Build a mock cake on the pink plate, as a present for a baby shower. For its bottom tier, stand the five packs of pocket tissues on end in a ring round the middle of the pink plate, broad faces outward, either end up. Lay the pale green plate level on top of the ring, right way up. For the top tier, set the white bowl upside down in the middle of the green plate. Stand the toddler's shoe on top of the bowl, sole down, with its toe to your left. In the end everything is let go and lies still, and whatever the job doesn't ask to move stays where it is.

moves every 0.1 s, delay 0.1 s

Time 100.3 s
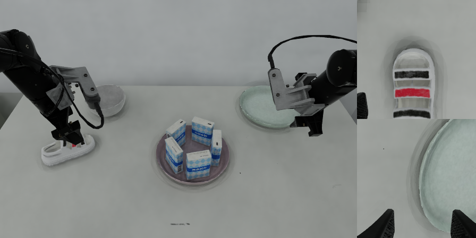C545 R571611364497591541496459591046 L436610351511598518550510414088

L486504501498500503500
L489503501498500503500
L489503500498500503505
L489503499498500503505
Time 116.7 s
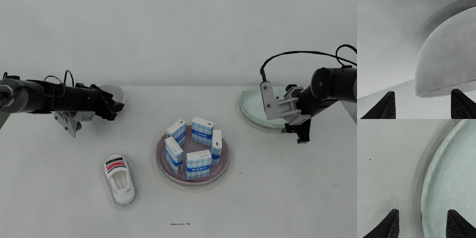C545 R571626370498591541496459591034 L457619385547561564426488567044

R499512508501500500493 L504511504
R499507506 L504507502
R499503504 L503505501
R499501503 L503504501
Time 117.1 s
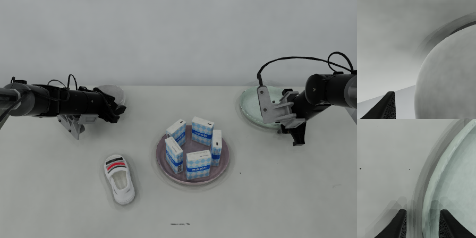C545 R571629372498591541495459591027 L457621386547561564426487566044

R500501502 L503504500
R500501502 L503503500
R500501502501500501472 L503504499500501500460
R500501502501500501472 L503503500500501500460
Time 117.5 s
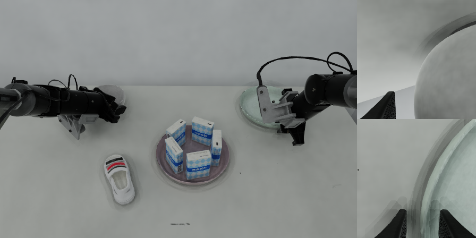C545 R570629372498591541495459591013 L458622386547561564426487566029

R499501501500500500487 L502502500500501500471
R499502499499500500494 L501501499500500499491
R500500498499500500494 L501496499500500499494
R500498498499500500494 L501493499500500500495
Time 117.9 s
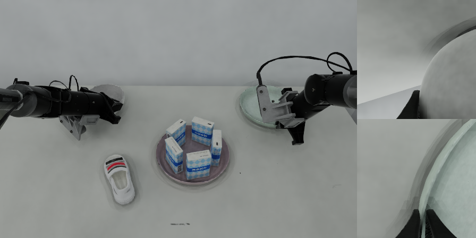C545 R570629373498591542495458591007 L458622386547560564426487566006

R500496497 L500483498501501501495
R500494496 L500472498
R500488494 L499473497503503507495
R499482492 L497478497504504512495
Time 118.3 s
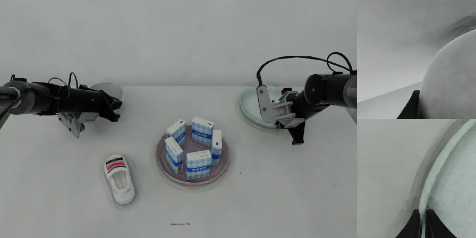C545 R570628372498591542495458591007 L458618385547561564427486567006

R498477490 L496490497506507517495
R497474490501499500494 L493499497507507521495
R493473487501498500494 L491503498508508523495
R489474484500496500494 L490505497508508525495
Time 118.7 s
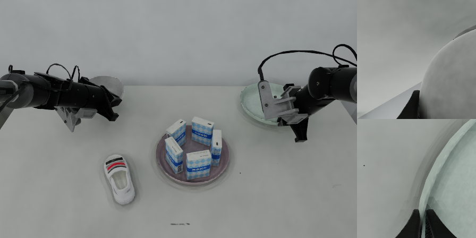C545 R569622370497591542495458591007 L458617384542566563438470573006

R485475482500495500494 L489505497509509525495
R482476481500494500494 L488504497509509525495
R478478480500493500494 L487502498509509526495
R476479479500493500494 L487501499510509526495
